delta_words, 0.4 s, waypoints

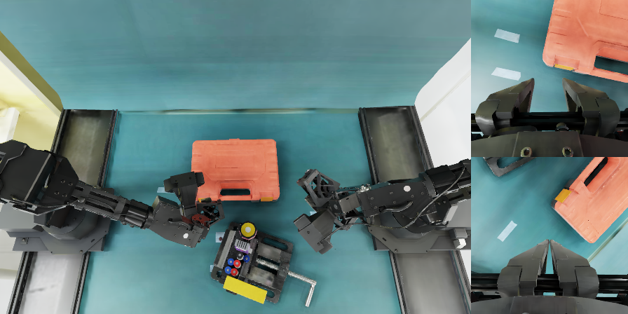R 172 712 216, -30 90 30, -65 -43 62, 0. L -127 798 221, -13 86 50, 97 1 23, 41. Camera 873, -2 91 42, 100 2 0

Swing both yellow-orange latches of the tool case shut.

R down 1 away 1 tipaway 0 open 40 L left 4 up 12 tipaway 0 open 18
